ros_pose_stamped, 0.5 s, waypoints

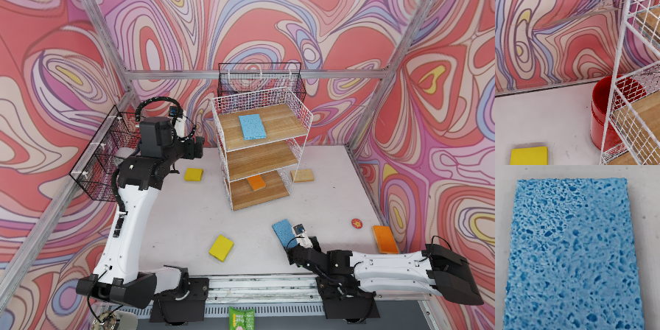R 148 -139 42, 67 27 -69, 38 -92 1, 91. L 361 243 427, 88 -15 -44, -17 -99 0, 90. Camera -132 57 884, 64 -1 -77, -1 -100 0
right_pose: {position: {x: 0.1483, y: -0.1387, z: 0.0417}, orientation: {x: -0.901, y: -0.180, z: -0.388, w: 0.071}}
right_gripper: {position: 0.0907}
left_pose: {position: {x: 0.3608, y: 0.2431, z: 0.4266}, orientation: {x: 0.847, y: -0.072, z: 0.525, w: 0.045}}
left_gripper: {position: 0.0903}

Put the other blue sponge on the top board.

right_pose: {position: {x: 0.1733, y: -0.1165, z: 0.0204}, orientation: {x: -0.897, y: -0.195, z: -0.386, w: 0.093}}
right_gripper: {position: 0.0909}
left_pose: {position: {x: 0.3610, y: 0.2431, z: 0.4264}, orientation: {x: 0.847, y: -0.072, z: 0.525, w: 0.045}}
left_gripper: {position: 0.0912}
